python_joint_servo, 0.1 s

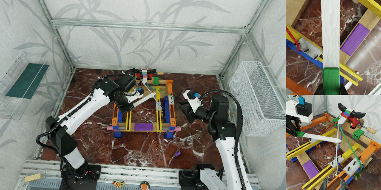R joints 3 52 55 -34 -43 -23, 265 -177 297, 59 72 -37, 77 -64 0, 16. L joints -38 95 98 -75 2 14, 280 77 216, 21 -20 -96, -79 -62 -4, 20. Camera -155 -23 967, 57 3 -82, 6 -100 0
right.servo_j([0.050, 0.915, 0.963, -0.592, -0.748, -0.402])
right.gripper.move(0.016)
left.servo_j([-0.658, 1.655, 1.718, -1.307, 0.033, 0.247])
left.gripper.move(0.020)

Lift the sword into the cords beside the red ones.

left.servo_j([-0.652, 1.708, 1.781, -1.310, 0.036, 0.255])
left.gripper.move(0.000)
